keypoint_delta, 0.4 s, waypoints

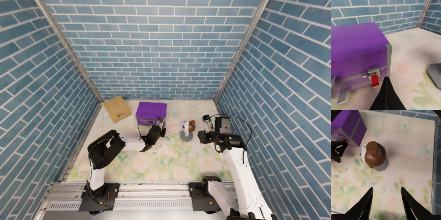R 235 606 315, -13 82 56, 97 0 22, 59. L -13 728 452, 35 37 86, 93 0 -38, 0. Camera 801, 1 77 64, 100 -1 0

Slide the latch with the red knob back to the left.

R500500500496500499505499501 L502500501500498500500498500
